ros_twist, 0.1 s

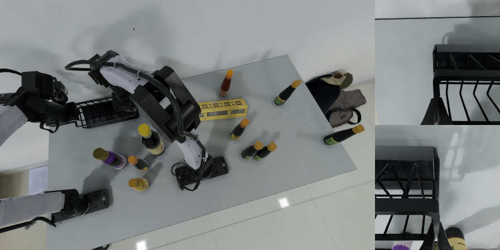R 291 -34 99, 0 2 -100, -1 -100 -2, 3. L 309 188 110, 30 2 -95, -1 -100 -3, 3. Camera -66 -165 715, 36 -9 -93, -26 -97 -1

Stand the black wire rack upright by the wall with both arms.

right_twist: {linear: {x: -0.003, y: -0.018, z: -0.002}, angular: {x: 0.00, y: -0.07, z: 0.01}}
right_gripper: {position: 0.000}
left_twist: {linear: {x: 0.001, y: -0.020, z: -0.001}, angular: {x: 0.00, y: 0.49, z: 0.00}}
left_gripper: {position: 0.000}
